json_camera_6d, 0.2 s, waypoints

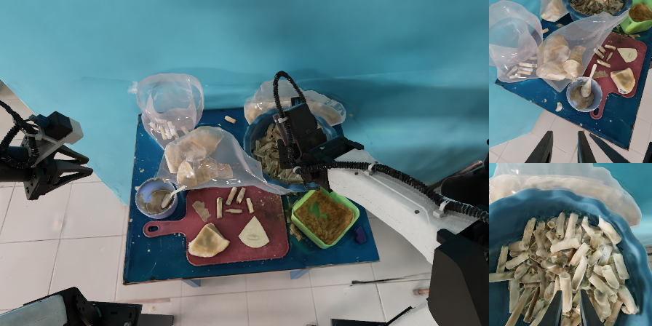R 130 -40 715, 8 -20 98, 99 -12 -10, 17. L -300 6 558, 62 3 79, 47 78 -40, 24. Camera 735, 0 -46 -89
{"right": {"position": [0.130, -0.040, 0.715], "rotation": [-0.135, -0.974, -0.183, 0.988, -0.117, -0.105], "gripper": 0.017}, "left": {"position": [-0.300, 0.006, 0.558], "rotation": [0.630, -0.622, -0.465, 0.474, 0.782, -0.405], "gripper": 0.024}}

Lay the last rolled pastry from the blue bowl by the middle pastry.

{"right": {"position": [0.126, -0.042, 0.729], "rotation": [-0.145, -0.975, -0.171, 0.987, -0.129, -0.100], "gripper": 0.018}, "left": {"position": [-0.300, 0.006, 0.558], "rotation": [0.630, -0.623, -0.464, 0.473, 0.782, -0.406], "gripper": 0.024}}
